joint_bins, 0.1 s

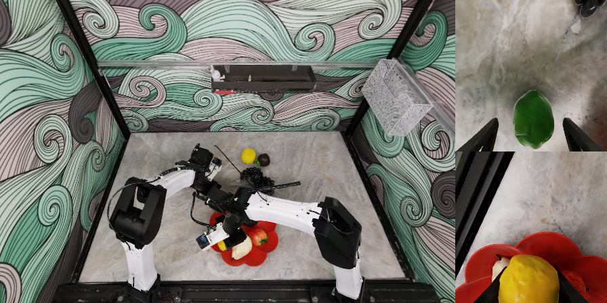R joints 60 115 88 -56 -15 -59, 163 70 72, -16 23 -96, 86 51 -2, 50. L joints -21 109 71 -32 4 11, 386 137 46, 29 -19 -94, -55 -83 0, 77. Camera -119 59 883, 64 0 -76, 0 -100 0

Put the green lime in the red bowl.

128 130 127 130 127 125 28 128 129 128 129 128 128 210
